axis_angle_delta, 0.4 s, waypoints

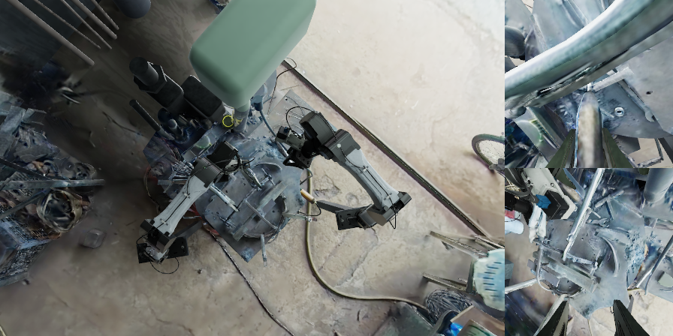R 280 -130 1055, -11 61 -78, 74 -47 -47, 45. L 294 113 947, 10 -6 -99, -99 2 -11, 26. Camera 212 0 2073, 5 0 -100, -16 -99 -1

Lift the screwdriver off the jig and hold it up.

right position: 0.0 0.0 0.0; rotation: -0.46 -0.32 0.82 0.3; gripper: 4.7
left position: -1.3 -1.2 -2.0; rotation: -0.34 0.36 0.87 29.7; gripper: 0.0
